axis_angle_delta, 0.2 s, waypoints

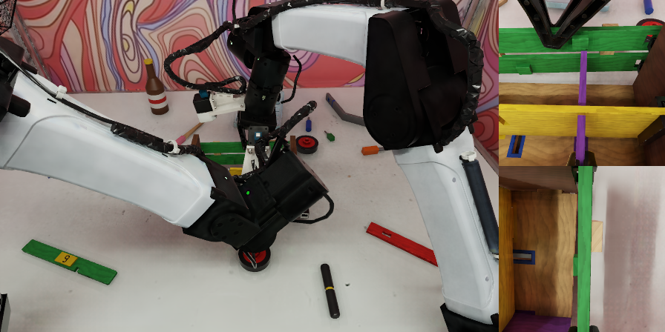R 384 -18 86, 0 25 -97, 100 0 0, 6. L 276 -38 74, 86 -5 -50, -6 -100 -1, 5. Camera -127 -34 495, 74 2 -68, 0 -100 -3

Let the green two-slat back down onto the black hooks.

right position: 0.2 -0.4 0.0; rotation: -0.78 0.45 -0.44 0.3; gripper: 0.0
left position: 0.0 0.0 0.0; gripper: 0.0
